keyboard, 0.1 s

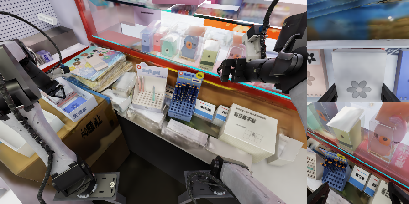R 270 258 365, -1 58 82, 100 0 2, 93. L -451 452 441, 10 98 18, 84 1 -54, 65. Camera 454, 1 76 65, 100 -1 0

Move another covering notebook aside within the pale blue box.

L> x3
